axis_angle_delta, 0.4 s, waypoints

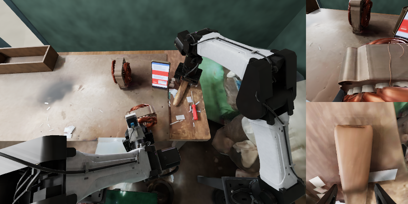R 437 -108 11, 2 1 -100, -42 -91 -2, 60. L 218 114 47, 85 32 -42, 34 -94 -4, 33. Camera 62 21 563, 44 4 -90, 1 -100 -4

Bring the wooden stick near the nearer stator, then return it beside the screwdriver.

right position: 0.0 -0.6 -0.2; rotation: -0.57 0.79 0.23 1.9; gripper: 6.2
left position: 1.0 0.5 2.0; rotation: -0.41 0.91 0.01 12.9; gripper: 0.0
